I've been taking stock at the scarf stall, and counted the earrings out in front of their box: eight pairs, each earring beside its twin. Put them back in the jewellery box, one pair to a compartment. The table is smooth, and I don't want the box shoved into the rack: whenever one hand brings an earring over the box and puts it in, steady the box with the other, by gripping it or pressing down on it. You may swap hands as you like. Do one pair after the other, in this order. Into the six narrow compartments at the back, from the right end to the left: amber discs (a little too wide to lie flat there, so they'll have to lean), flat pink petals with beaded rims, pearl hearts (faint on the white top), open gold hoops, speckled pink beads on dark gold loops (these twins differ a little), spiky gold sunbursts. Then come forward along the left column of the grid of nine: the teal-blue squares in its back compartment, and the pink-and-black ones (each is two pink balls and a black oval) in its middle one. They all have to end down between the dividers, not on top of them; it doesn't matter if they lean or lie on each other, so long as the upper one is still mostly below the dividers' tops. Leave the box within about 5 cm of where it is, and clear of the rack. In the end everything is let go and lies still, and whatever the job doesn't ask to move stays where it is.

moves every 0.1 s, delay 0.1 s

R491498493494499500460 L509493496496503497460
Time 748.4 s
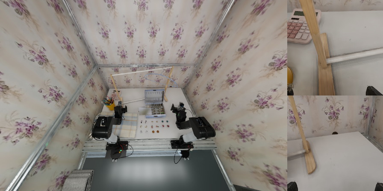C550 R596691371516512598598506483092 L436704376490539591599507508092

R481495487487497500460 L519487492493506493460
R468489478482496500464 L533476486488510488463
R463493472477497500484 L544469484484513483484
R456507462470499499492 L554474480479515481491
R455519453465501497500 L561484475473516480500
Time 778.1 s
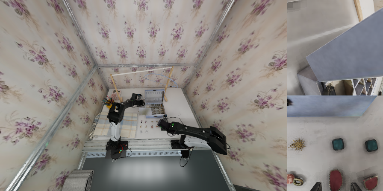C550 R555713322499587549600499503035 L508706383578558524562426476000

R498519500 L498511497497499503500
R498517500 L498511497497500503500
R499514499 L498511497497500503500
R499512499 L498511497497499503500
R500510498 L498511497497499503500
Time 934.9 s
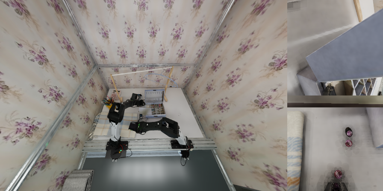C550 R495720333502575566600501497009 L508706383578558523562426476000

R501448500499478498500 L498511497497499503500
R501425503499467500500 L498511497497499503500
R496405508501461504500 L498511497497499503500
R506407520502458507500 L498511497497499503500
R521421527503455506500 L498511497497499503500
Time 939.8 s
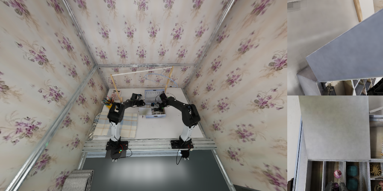C550 R532705360441581496494500600009 L508706383578558523562426476000

R500508501 L498511497497499503500
R499508501 L498511497497499503500
R500508501 L498511497497500503500
R500507501 L498511497497499503500
R500504501 L498511497497500503500
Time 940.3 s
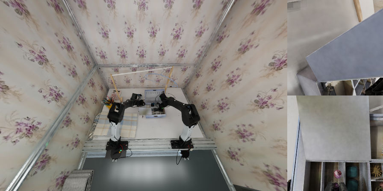C550 R532706361441581496494500600009 L508706383578558523562426476000

L498511497497499503500
L498511497497499503500
L498511497497499503500
L498511497497499503500
R500500499500500500512 L498511497497499503500
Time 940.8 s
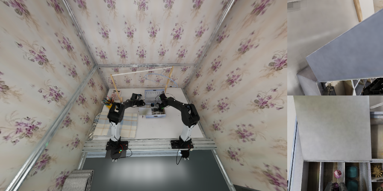C550 R532707361441581497495500600009 L508706383578558523562426476000

R500500499500500500512 L498511497497499503500
R500500500500500500509 L498511497497500503500
R500499504 L498511497497499503500
R500499504 L498511497497499503500
R500499504 L498511497497499503500
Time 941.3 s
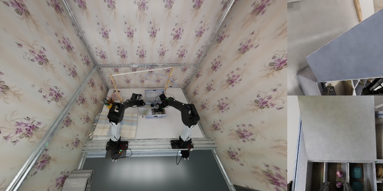C550 R532707360441581495495503600019 L508706383578558523562426476000

R500492503 L498511497497499503500
R500484501 L498511497497499503500
R500474498503503501500 L498511497497499503500
R499463495503506501500 L498511497497500503500
R492456485505519503500 L498511497497499503500
R485456475506530505500 L498511497497499503500
R476469465506539507500 L498511497497499503500
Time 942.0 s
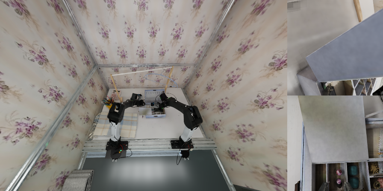C550 R531700357441581503504499600020 L508706383578558523562425476000

R470477471507544508500 L498511497497499503500
R468482479508549509500 L498511497497499503500
R469481485509553510500 L498511497497499503500
R471480489510555512500 L498511497497499503500
R473479490511557513500 L498511497497499503500
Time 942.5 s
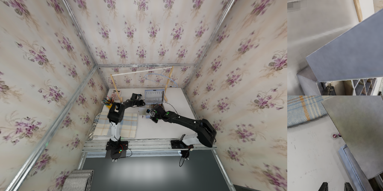C550 R517698335448579532544493589020 L508706383578558523562425476000

R472485498512558513500 L498511497497499503500
R470493505512559513500 L498511497497499503500
R469501520513559513500 L498511497497499503500
R473505527514558512500 L498511497497499503500
R485510530514556511500 L498511497497499503500
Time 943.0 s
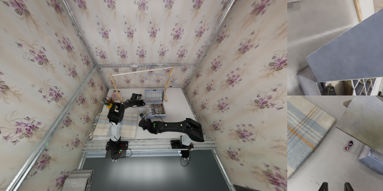C550 R501700328468572561583490555020 L508706383578558523562425476000

R494514529514554510500 L498511497497499503500
R508514524513547508500 L498511497497499503500
R515514518512540505500 L498511497497499503500
R520509512509527502500 L498511497497499503500
R518505510508516500500 L498511497497499503500
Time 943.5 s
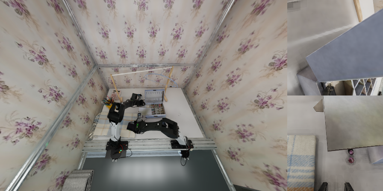C550 R492712337506564577600499493020 L508706383578558523562425476000

R517499508506509498500 L498511497497499503500
R511496508505505498500 L498511497497499503500
R510497506505503496500 L498511497497499503500
R510497506504502495500 L498511497497499503500
R510497506504502495500 L498511497497499503500
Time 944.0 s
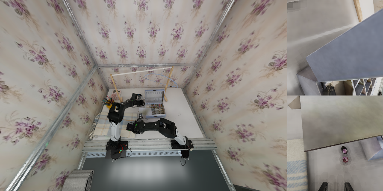C550 R494714337511562578599503484020 L508706383578558523562425476000

R509497506504501495500 L498511497497499503500
R509497506504501495500 L498511497497499503500
R509497506504501495500 L498511497497499503500
R508497505503501495500 L498511497497499503500
R507499504502501496500 L498511497497499503500
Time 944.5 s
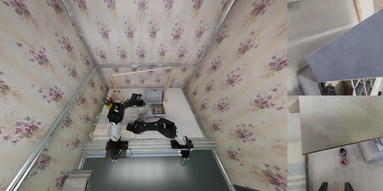C550 R495714338512560579599502483020 L508706383578558523562425476000

R506500502501501497500 L498511497497499503500
R503500501 L498511497497499503500
L498511497497499503500
L498511497497499503500
L498511497497499503500
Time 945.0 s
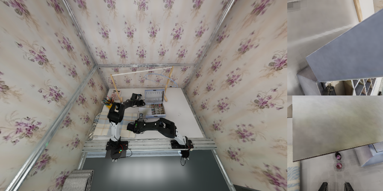C550 R496713339515559580598499483020 L508706383578558523562425476000

L498511497497499503500
R501503505499500500505 L498511497497499503500
R502506511499500500505 L498511497497499503500
R504509518 L498511497497499503500
R503512521 L498511497497499503500
R501512519 L498511497497499503500
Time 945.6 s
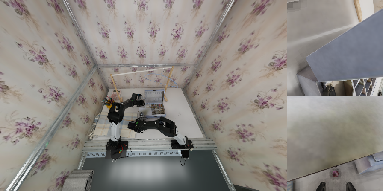C550 R499715343517558579598498480025 L508706383578558523562425476000

R497512517499497502500 L498511497497499503500
R494511512499497502500 L498511497497500503500
R493510510499497502500 L498511497497499503500
R492509507499497502500 L498511497497499503500
R493508505499497502500 L498511497497499503500
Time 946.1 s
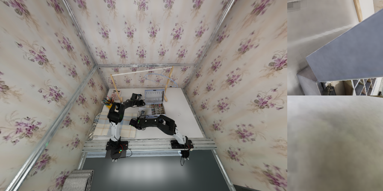C550 R501719349518558580598497480025 L508706383578558523562425476000

R493506503499497502500 L498511497497499503500
R494504501499497502500 L498511497497499503500
R494503500498498502500 L498511497497499503500
R494503499498498502500 L498511497497499503500
R494503499498498502500 L498511497497499503500
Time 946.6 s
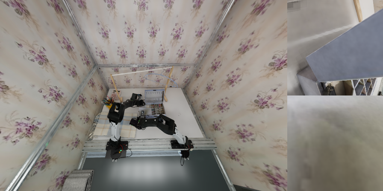C550 R501720350517557580598498481025 L508706383578558523562425476000

R494503499498498502500 L498511497497499503500
R495503499498498502500 L498511497497499503500
R496503499 L498511497497500503500
R498503498 L498511497497500503500
R499502498 L498511497497499503500
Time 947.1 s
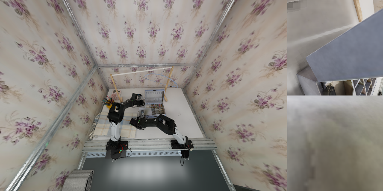C550 R500720351515558580598499482025 L508706383578558523562425476000

R500502498 L498511497497499503500
R501502498 L498511497497499503500
R501502498 L498511497497499503500
R501502498498500499481 L498511497497499503500
R501502497498500499481 L498511497497499503500
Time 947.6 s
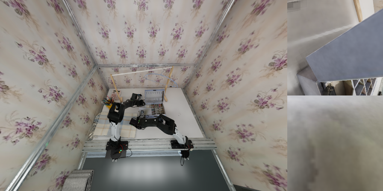C550 R499720351514558580598500482020 L508706383578558523562425476000

R502502498498500499492 L498511497497499503500
R503502498 L498511497497499503500
R503502498 L498511497497499503500
R503502498 L498511497497499503500
R502499494 L498511497497499503500
R501496490 L498511497497499503500
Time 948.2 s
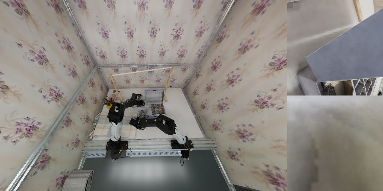C550 R499720351514558580598501482009 L508706383578558523562425476000

R500491482 L498511497497499503500
R499487478 L498511497497499503500
R495480470 L498511497497499503500
R491473467 L498511497497499503500
R489458471502491503500 L498511497497499503500
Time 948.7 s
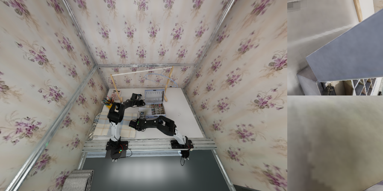C550 R500720344517561578598494483009 L508706383578558523562425476000

R488443478503482505500 L498511497497499503500
R496427489503472506500 L498511497497499503500
R497418496503465507500 L498511497497499503500
R509425506503460507500 L498511497497499503500
R518436514503458506500 L498511497497499503500
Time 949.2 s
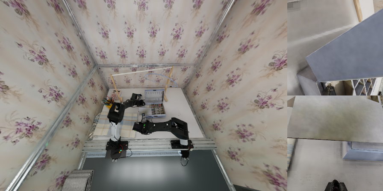C550 R505704333497567574599491512009 L508706383578558523562425476000

R525455526503456505500 L498511497497500503500
R523466533504454505500 L498511497497499503500
R515476536504452506500 L498511497497499503500
R508480534505449507500 L498511497497499503500
R499482530506447508500 L498511497497499503500
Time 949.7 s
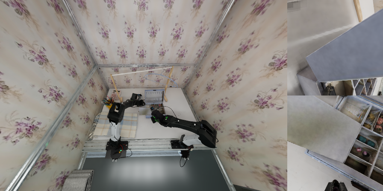C550 R527698343467576557584495555009 L508706383578558523562425476000

R495482527507445508500 L498511497497499503500
R488486523508445508500 L498511497497499503500
R484489522508445507500 L498511497497499503500
R481489517508446507500 L498511497497499503500
R483490512508447506500 L498511497497500503500
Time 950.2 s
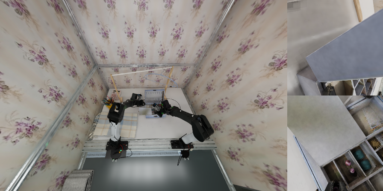C550 R532702354441577523542505591009 L508706383578558523562425476000

R486489506508456506500 L498511497497499503500
R490490502507465505500 L498511497497499503500
R493489498506478504500 L498511497497499503500
R494489500506487504500 L498511497497499503500
R495489504507493503500 L498511497497499503500
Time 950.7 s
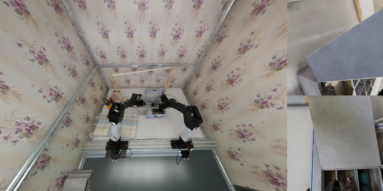C550 R529703355434575495499507600009 L508706383578558523562425476000

R495490508507496503500 L498511497497499503500
R495490511507498503500 L498511497497499503500
R495490512507499503500 L498511497497499503500
R495491512507499502500 L498511497497499503500
R496493510506500502500 L498511497497499503500
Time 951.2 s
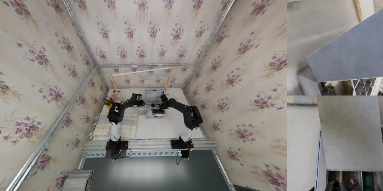C550 R529702355433574493495505600009 L508706383578558523562425476000

R498495507504500501500 L498511497497499503500
R499498504 L498511497497499503500
R500498502 L498511497497499503500
L498511497497499503500
L498511497497499503500
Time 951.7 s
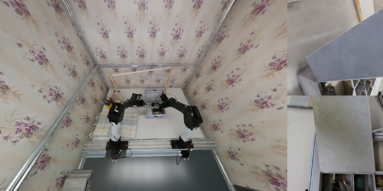C550 R528700357432573495494501600009 L508706383578558523562425476000

L498511497497499503500
R501505503 L498511497497499503500
R501511505 L498511497497499503500
R501516505 L498511497497499503500
R502520503 L498511497497499503500
R502520500 L498511497497499503500
R502518497 L498511497497499503500
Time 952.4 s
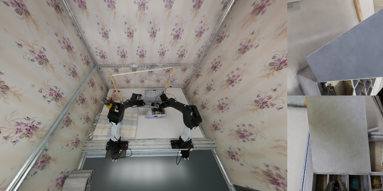C550 R528702359431572497494499600009 L508706383578558523562425476000

R503516495 L498511497497500503500
R503514495497500499500 L498511497497499503500
R503513495497500499500 L498511497497499503500
R503513494497500499500 L498511497497500503500
R503513494496500499500 L498511497497499503500
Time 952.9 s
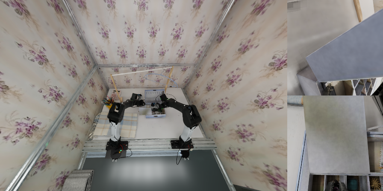C550 R528703360431572498494497600009 L508706383578558523562425476000

R503513493496500498500 L498511497497499503500
R503510494496500499500 L498511497497499503500
R502506496 L498511497497500503500
R501502498 L498511497497499503500
L498511497497499503500
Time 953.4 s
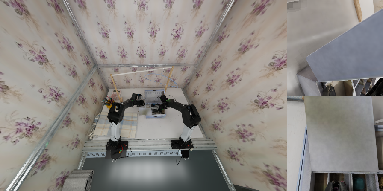C550 R529706358432573496494500600009 L508706383578558523562425476000

L498511497497499503500
L498511497497499503500
R500500499500500500509 L498511497497499503500
R500500499500500500509 L498511497497500503500
R500500499500500500506 L498511497497499503500
L498511497497499503500
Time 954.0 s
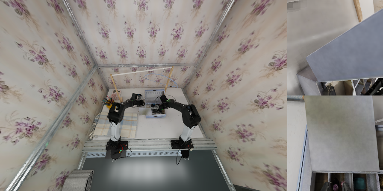C550 R529707358432573496494501600016 L508706383578558523562425476000

L498511497497499503500
L498511497497499503500
R500491500 L498511497497500503500
R500483500 L498511497497499503500
R502471499500511499500 L498511497497499503500
R504458501500522498500 L498511497497499503500
R518452496501534496500 L498511497497500503500
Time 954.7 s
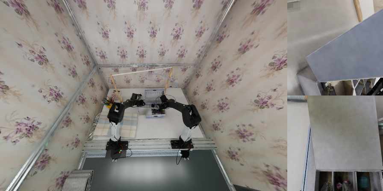C550 R529705357432573496498504600016 L508706383578558523562425476000

R532455493500542495500 L498511497497499503500
R538469492499547494500 L498505497497499503500
R539479496498549493500 L498499497497499503500
R533486502498551493500 L490493497497499503500
R528488505498552493500 L482487497497499503500
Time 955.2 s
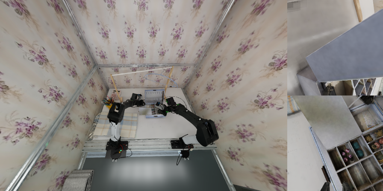C550 R541691350442578525543504590016 L508706383578558523562426476000

R521490508499553494500 L472478494498500503500
R519491511500554494500 L464468492
R517493511501542495500 L461460491
R516493512503530497500 L466452492
R513490513505519499500 L478449491504502498500
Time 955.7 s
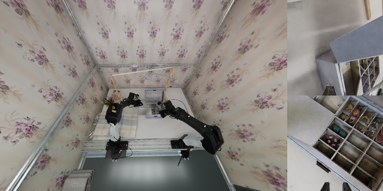C550 R544691347466584542581503559016 L497705381574564522567428483000

R509488512506512500500 L485450492505503497500
R506488510506508500500 L492457495505503496500
R505488509505506500500 L496463498506503496500
R503488508505505500500 L499467499506503495500
R501489507505503501500 L500467501506503495500
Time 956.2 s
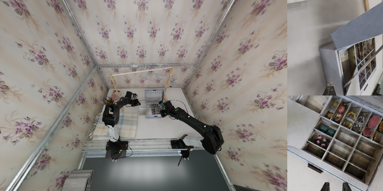C550 R547691349473584547587501549016 L492700379573565520568429484000

R499490505504501501500 L500467502507503495500
R498492504503500501500 L500467502507502495500
R497495504 L500470503507502496500
R497498502 L501478502505501497500
R498500501 L502490501
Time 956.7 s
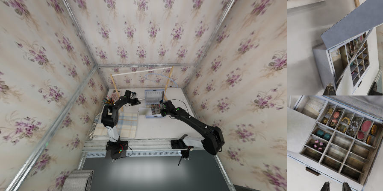C550 R548688350474582550589500546016 L492693379576562522565427479000

hold
L500505499
L499505499
L500505499
L500505499
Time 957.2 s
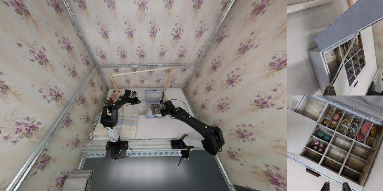C550 R548688351473582551589500547016 L492690379577560523564427477000

R499502499 L500505499
R499502499 L499505499
R499502499 L500505499
R499502499 L500505499
R500502499 L499505499
L500504499
L500503500
L500502501
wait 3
R505498493499500500528 L497498496500500500540
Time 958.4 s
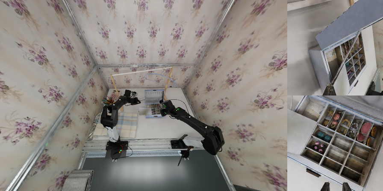C550 R547688351473582551588500547016 L492691379576560522564427478000

R509494486499500500528 L494494490500500500540
R516489476499500500515 L491487482500500500531
R522486468 L488477477501500500507
R524489465 L487469476504501500500
R523493465497500497500 L488468477504501499500
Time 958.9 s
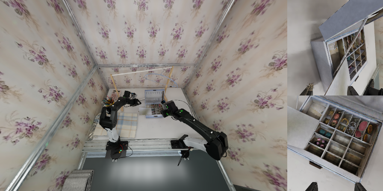C550 R550682346471579553588500547044 L490691374576562521565427481044

R520500470495500497500 L490476480503501500500
R518503474495500496500 L492483481
R513506481495500497500 L495488486
R510507487496500497500 L497490490
R507508491496501497500 L498491494
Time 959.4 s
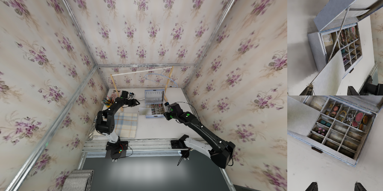C550 R555679338471580553588500547044 L487685369575562522566427480045

R506507493497501498500 L498491495
R506506494497501498500 L498490496502502499500
R505506494497500499500 L498490496502502499500
R504504495 L499490496502501498500
R503502496 L501491498502501498500
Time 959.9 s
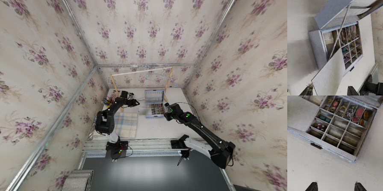C550 R556680337473582551588500547044 L486685368575562522566428480045

R501501498 L502494499
hold
hold
hold
L500502501
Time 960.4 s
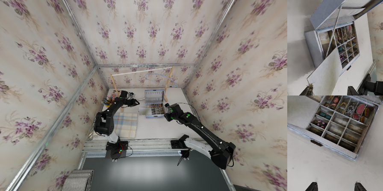C550 R557681336473582550588500548044 L486682367576561522564427478045

L500502501
L500502501
L500502501
L500502501
L500502501
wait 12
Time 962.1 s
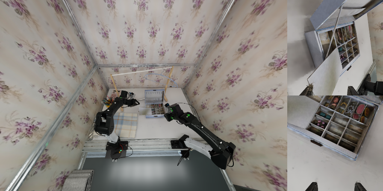C550 R557681336473582550588500548044 L487683368576560522564427478045

hold
hold
hold
hold
hold
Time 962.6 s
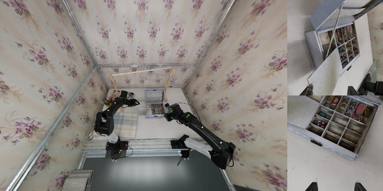C550 R557681336473582550588500548044 L487683368576560522564427478045

hold
hold
hold
hold
hold
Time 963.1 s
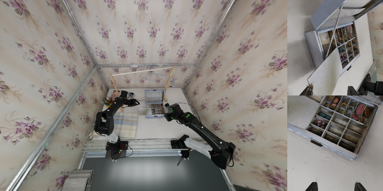C550 R557681336472582550588500548044 L487683368576560522564427478045

done
